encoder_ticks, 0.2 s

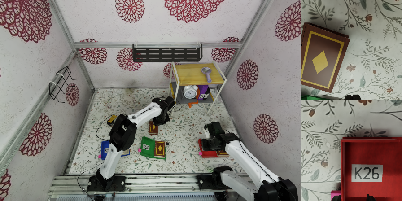R joints 9 57 33 -52 1 9, 182 -282 68, 25 0 -97, 0 -100 0, 31. L joints -44 125 108 -65 -2 -59, 332 -11 92, 13 -7 -99, 24 -97 10, 0. Camera -122 64 880, 64 -1 -77, -2 -100 0
2149,2695,2418,1455,2056,2147,31,1545,3475,3282,1303,2029,1378,0

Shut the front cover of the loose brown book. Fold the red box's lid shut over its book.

2178,2713,2408,1492,2071,2181,31,1550,3470,3259,1323,2021,1432,0
